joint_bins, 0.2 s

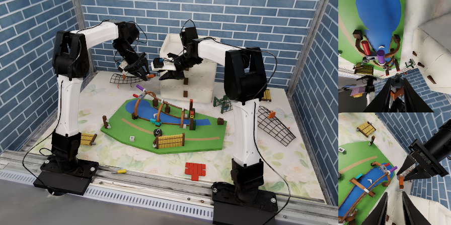R joints 33 110 99 -37 -36 -88, 371 48 231, 13 78 -61, 68 38 63, 29. L joints -14 114 109 -70 29 -89, 401 123 198, 10 -53 -84, 93 -25 27, 25. Camera -467 -153 704, 77 15 -62, 20 -98 0

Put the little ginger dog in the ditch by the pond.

129 129 129 128 129 128 77 127 127 127 129 127 127 0
